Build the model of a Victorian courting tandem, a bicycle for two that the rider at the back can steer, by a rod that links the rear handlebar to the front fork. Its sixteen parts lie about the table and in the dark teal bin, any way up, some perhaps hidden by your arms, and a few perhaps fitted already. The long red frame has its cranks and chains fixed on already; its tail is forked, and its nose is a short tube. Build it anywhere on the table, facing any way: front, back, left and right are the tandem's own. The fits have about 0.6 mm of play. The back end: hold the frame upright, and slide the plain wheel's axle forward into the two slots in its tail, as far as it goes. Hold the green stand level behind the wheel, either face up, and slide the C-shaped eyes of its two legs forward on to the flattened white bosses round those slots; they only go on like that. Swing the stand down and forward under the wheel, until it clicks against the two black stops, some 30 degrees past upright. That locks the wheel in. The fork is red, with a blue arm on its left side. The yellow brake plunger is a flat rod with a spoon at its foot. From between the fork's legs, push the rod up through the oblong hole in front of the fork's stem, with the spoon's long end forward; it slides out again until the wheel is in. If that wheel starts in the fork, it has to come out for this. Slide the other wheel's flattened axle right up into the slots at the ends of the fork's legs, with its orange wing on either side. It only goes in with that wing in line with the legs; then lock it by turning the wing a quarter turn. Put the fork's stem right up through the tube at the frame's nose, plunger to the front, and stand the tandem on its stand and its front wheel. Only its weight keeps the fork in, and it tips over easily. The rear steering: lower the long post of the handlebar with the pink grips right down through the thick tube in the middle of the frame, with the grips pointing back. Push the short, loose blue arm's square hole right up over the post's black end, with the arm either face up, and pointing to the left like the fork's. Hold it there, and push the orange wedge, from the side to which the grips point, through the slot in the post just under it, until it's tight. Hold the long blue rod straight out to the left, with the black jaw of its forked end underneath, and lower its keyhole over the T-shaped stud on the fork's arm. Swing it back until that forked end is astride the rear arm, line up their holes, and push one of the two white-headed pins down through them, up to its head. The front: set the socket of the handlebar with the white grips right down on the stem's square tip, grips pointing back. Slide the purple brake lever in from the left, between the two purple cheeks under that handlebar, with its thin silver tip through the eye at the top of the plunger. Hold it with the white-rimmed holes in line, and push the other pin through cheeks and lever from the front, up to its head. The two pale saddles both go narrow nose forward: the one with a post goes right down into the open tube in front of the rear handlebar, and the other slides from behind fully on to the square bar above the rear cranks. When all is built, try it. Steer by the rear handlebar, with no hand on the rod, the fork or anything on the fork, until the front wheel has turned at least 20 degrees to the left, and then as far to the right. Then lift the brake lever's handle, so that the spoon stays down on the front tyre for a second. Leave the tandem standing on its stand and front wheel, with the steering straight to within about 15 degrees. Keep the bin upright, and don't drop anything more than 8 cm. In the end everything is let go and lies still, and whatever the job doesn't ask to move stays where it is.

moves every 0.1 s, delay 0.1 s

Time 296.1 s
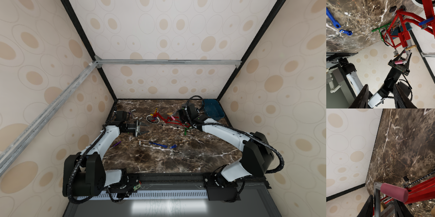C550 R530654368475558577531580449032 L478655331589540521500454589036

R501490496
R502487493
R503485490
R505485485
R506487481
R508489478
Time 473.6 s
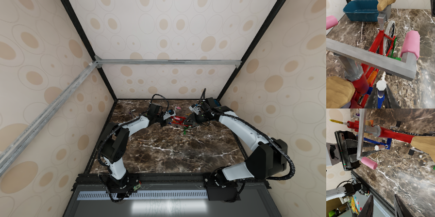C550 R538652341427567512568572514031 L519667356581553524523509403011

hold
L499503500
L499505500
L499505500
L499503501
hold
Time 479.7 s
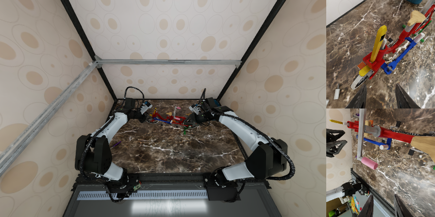C550 R538652341427567512568572514031 L474660361559568543564494423042

L462522537495469505500
L460523536495468504500
L459523534496468504500
L459522533497467503500
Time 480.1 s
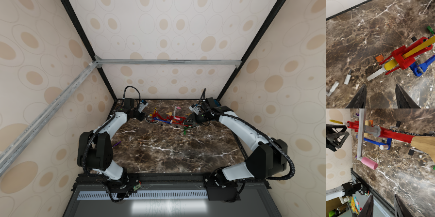C550 R538652341427567512568572514031 L464665369543573553583491445042

L458522530497467503500
L457523528498467503500
L456524526498467503500
L455523525499467502500
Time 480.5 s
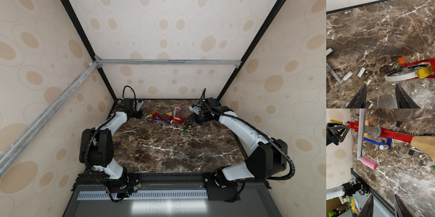C550 R538652341427567512568572514031 L455670375527576560595491469042

L455521523500467502500
L454520522501466502500
L454519520502467502500
L455518518503467502500
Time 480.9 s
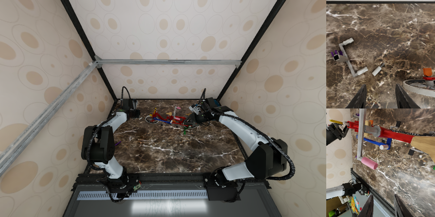C550 R538652341427567512568572514031 L446674379512577563599491492042

L456517516503469502500
L459515514504470501500
L468511512504477502500
L470511511504479502500
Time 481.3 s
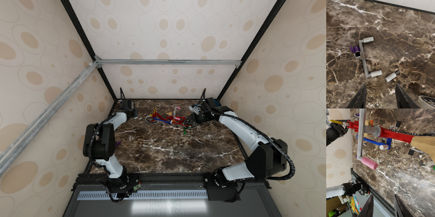C550 R538652341427567512568572514031 L436678381496576565598490518042

L472511511504481502500
L474511510503483502500
L477513510502486503500
L481513511502489503500
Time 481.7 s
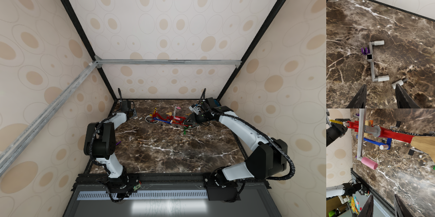C550 R538652341427567512568572514031 L432679383490575566596489527042

L483513512502491503500
L484512513502492503500
L484510514502493503500
L485509515503493503500
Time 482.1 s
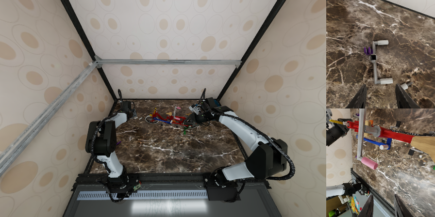C550 R538652341427567512568572514031 L431682383488575564595489530042

L486505514503493503500
L487500514504494503500
L487498513504494503500
L487497513504494503500
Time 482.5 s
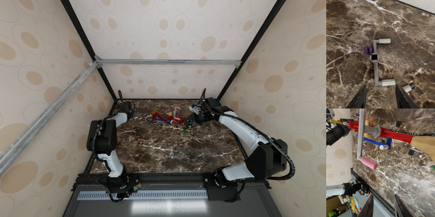C550 R538652341427567512568572514031 L430685384488576564594489531042

L487498512504494503500
L488498512504494503500
L489498510503495503500
L492499506502496502500
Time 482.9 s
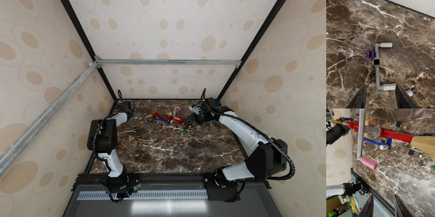C550 R538652341427567512568572514031 L429684386485575565594490533042

L495499503501497501500
L498499501
hold
hold
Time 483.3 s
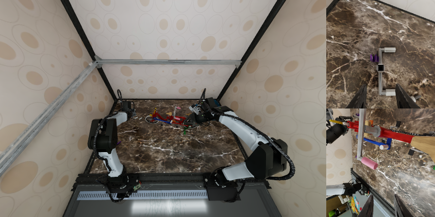C550 R538652341427567512568572514031 L427684387482573566593491536042

L502502499
L501502499
L501502499
L501501499
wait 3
L500506504
L499510508
L498514511
L498513511
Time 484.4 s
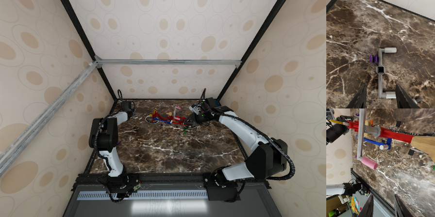C550 R538652341427567512568572514031 L427687388481574564593491537042

L497507511
L498503511
L498501511503501500500
L498501509
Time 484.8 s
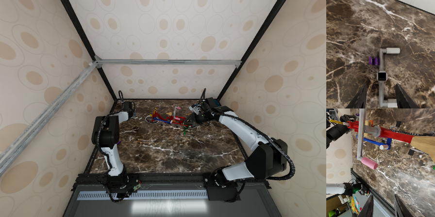C550 R538652341427567512568572514031 L426690390481575564592492537042

L499503509
L499503509
L499503509
L499501507
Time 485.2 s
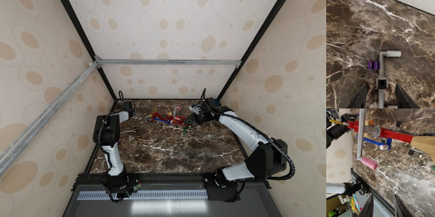C550 R538652341427567512568572514031 L425692392481574564592491538042

L499499505
L500498504
L500497504
L501498503
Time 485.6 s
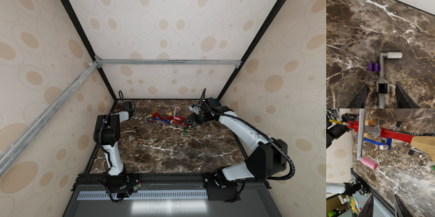C550 R538652341427567512568572514031 L425692393481574564592491538042

L501498503
L501499502
hold
hold
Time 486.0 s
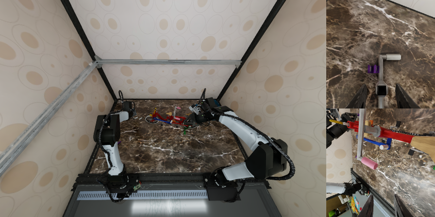C550 R538652341427567512568572514031 L425692394481573565593491537042

hold
hold
L500500499500500500460
L500500499500500500460
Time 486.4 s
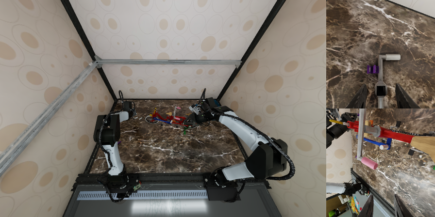C550 R538652341427567512568572514031 L425692394481573565593491536032

L500500499500500500479
L500501499500500500485
L500501499500500500485
L499501499500500500485
L500495499
L500491499
L500485499
L500478499
L500472499
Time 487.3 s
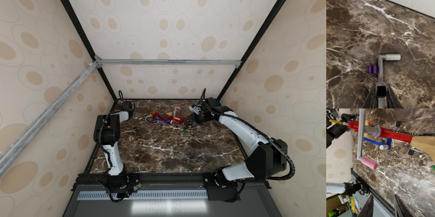C550 R538652341427567512568572514031 L425692394481574565593491536015

L500467500
L500468500
L500471500
L500477499
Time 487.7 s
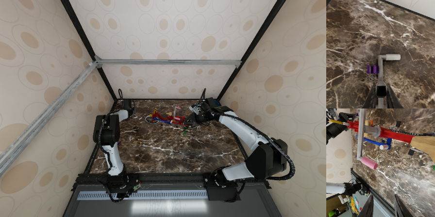C550 R538652341427567512568572514031 L425688394482574564593492536015

L500480498
L500480499
L500481500
L500486501
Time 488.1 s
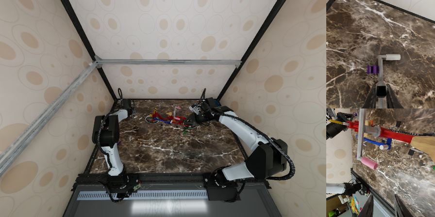C550 R538652341427567512568572514031 L425685394482574565593491536015

L500494501
hold
L500504499
L500503500
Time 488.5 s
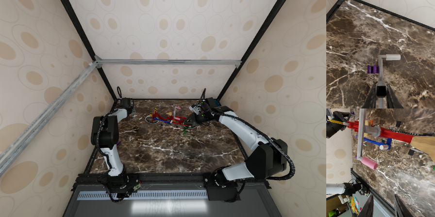C550 R538652341427567512568572514031 L425683394481573566593491536015

L500502500
L500502500
L500502500
L500502500
L500502500
L500502500
L500502500
R508502497501499500500 L506493502502501501490
R515505494501498501500 L511484504504502502490
R524507488501497503500 L518472505508503503490
R527506482502495505500 L524459506511504504490
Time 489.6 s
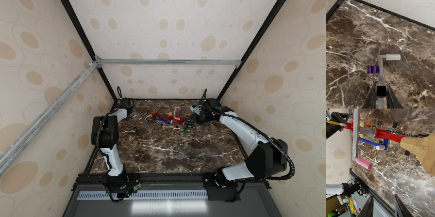C550 R542655341428568512569571513031 L426682394482573566593491535015

R519499481503494506500 L522459506511503504490
R515495479504493507500 L521456505513502504490
R514494478505493508500 L519458504513501504490
R517496476504493509500 L521456503513502504490
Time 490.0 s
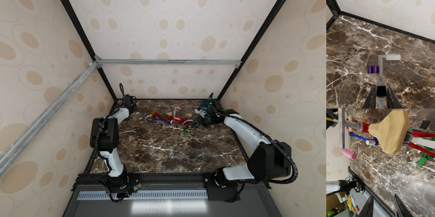C550 R550657338425565512566573517031 L433671396483566574595490530015

R516496477504494509500 L524453500514502504490
R512494478504494510500 L524452499515502504490
R509494477505495510500 L523452497515501503490
R505492481504496509500 L516465497512500503490
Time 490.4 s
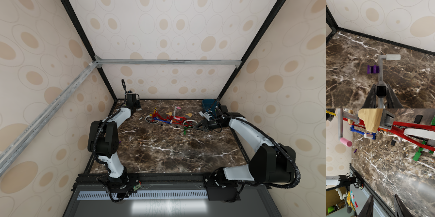C550 R556658334422561513562576520031 L441659396485557581596490525015

R503491482504496508500 L515465496512500502490
R503491484504497508500 L516465494512500502490
R504493483503498509500 L520459492513501502490
R502493484502498508500 L517464494512501501490
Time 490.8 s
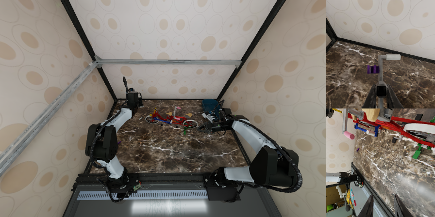C550 R560658331419556515558577524031 L447648395486548586597489522015

R500491486502498508500 L516461492513501501490
R500491486502498508500 L515461490513500501490
R501491485502499508500 L519458488514500501490
R500492487501499507500 L516464491512500500490
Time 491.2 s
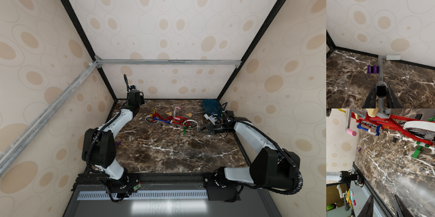C550 R562658329417553517556578527031 L453638392488540591598488518015

R497492489501499506500 L515463489513500499490
R495492491500498506500 L514463487513500499490
R495492491499499505500 L517458483514501499490
R495492492499499505500 L514464486513500499490
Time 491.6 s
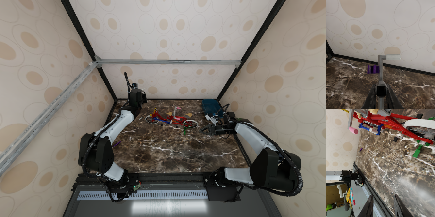C550 R562658328416552517555579529031 L458628389491531595598486514015

R496492492499499505500 L513463485513500498490
R496494493499499504500 L512464483513500498490
R498496495499500503500 L515462479513501498490
R498498497 L512467483512501498490
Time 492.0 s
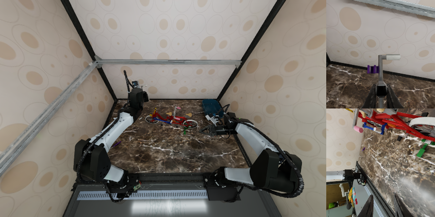C550 R562656327414549517552580529031 L462619385493522597598484511015

L511465481512500497490
L510466479512500497490
L513464474513501497490
L510470479511501497490
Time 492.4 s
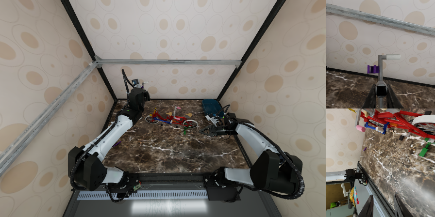C550 R561656326414548516551581529031 L467608378496512599598481506015

L508469478512501496490
L508470476511501496490
L511468470512502496490
L508473476510502497490
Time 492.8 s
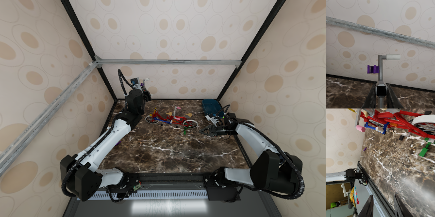C550 R561656326414548516551581528031 L470599371499503600597477502015

L506473473511502497490
L505477471510502498490
L509477464510504499490
L507480472508503498490
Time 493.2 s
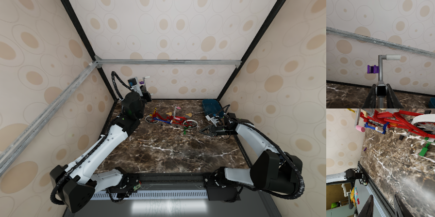C550 R561656326414548516551582528031 L472591362502494600597476497015

L506490471506505503490
L507503473504506507490
L510512472502507510490
L511510478502507509490
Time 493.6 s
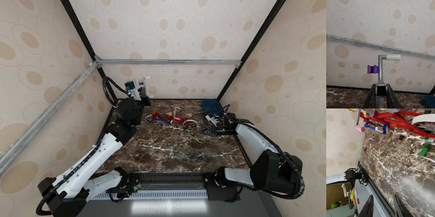C550 R561656326414548516551582528031 L473588352507489599598480491016

L512512486500506509490
L512517492499506509490
L513521495497506509490
L512521496497506508490
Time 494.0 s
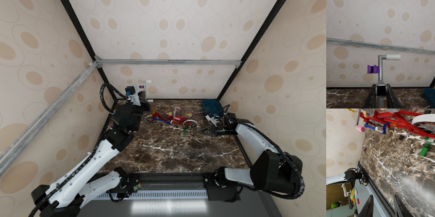C550 R561656326414548516551582528031 L474590348511489599598487488016

L512518496497506507490
L511517496498506507490
L511518496497506507490
L511518496497506507490
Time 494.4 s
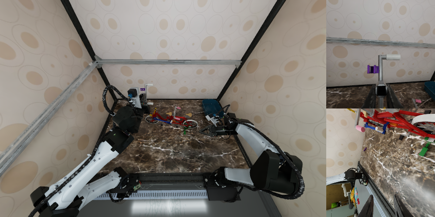C550 R561656326414548516551582528031 L475593347514492599599492485016

L510516497497505505490
L510513498498504504490
L509511499499504503490
L509510499499503502490
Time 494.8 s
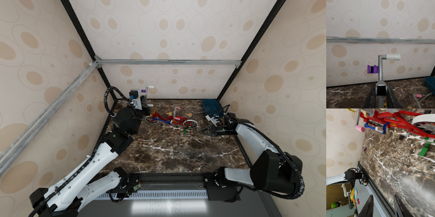C550 R561656326414548516551582528031 L475595346516493599599495484016

L508509500499503502490
L507508499499503501490
L506506500
L504503500
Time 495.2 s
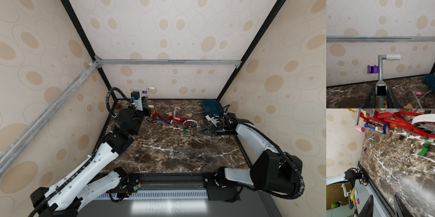C550 R561656326414548516551582528031 L477597346518495598598497482016

L503500500
hold
hold
hold
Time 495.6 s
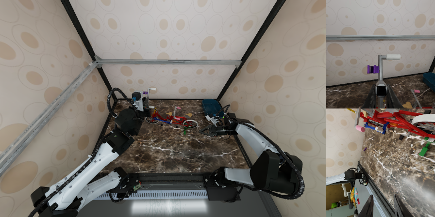C550 R561656326414548516551582528031 L477597346519495598598497481016

L502514500498502505490
L504530500495504511490
L504533499494504512490
L503536498493505514490
L501538496492506516490
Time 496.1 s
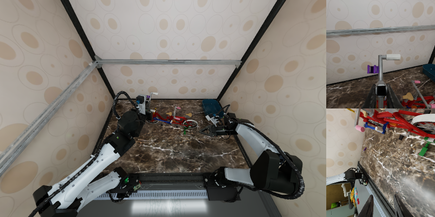C550 R561656326414548516551581528031 L480606346524502597597505476016

L499537496492505515490
L500542496490506516490
L501544496489507516490
L500544496490507515490
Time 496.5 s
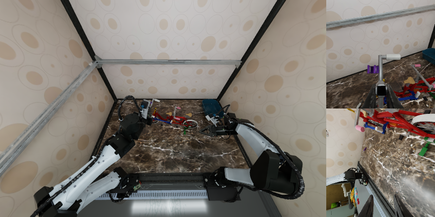C550 R561656326414548516551581528031 L481616345529512595594515469016

L499546494489507515490
L499547493489507515490
L498544492489507514490
L500545491489509513490
